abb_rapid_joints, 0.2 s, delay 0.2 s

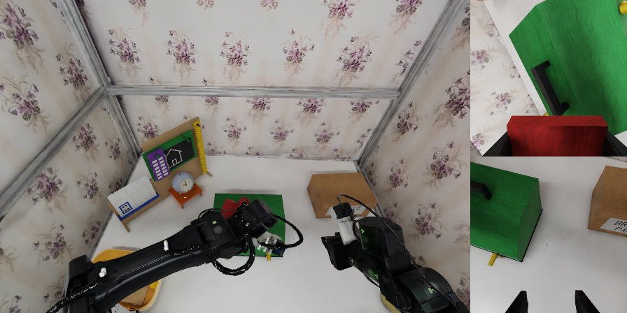R joints 17 46 55 -55 0 0, 226 -233 245, 67 22 -70, 32 -95 0, 37. L joints -59 91 86 -51 -26 65, 269 -3 236, 63 -19 -75, -66 38 -65, 71. Camera -55 17 851, 69 4 -72, 5 -100 -1
T_ROB_R: MoveAbsJ [17.1,45.8,55.2,-54.8,0.2,-0.4], vmax, fine, tool0;
T_ROB_R: g_MoveTo 37.5;
T_ROB_L: MoveAbsJ [-58.8,91.4,86.1,-51.3,-26.2,65.4], vmax, fine, tool0;
T_ROB_L: g_MoveTo 71.3;

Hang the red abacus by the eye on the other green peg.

T_ROB_R: g_MoveTo 38.4;
T_ROB_L: MoveAbsJ [-47.6,91.8,79.5,-11.4,-50.7,78.0], vmax, fine, tool0;
T_ROB_L: g_MoveTo 30.9;
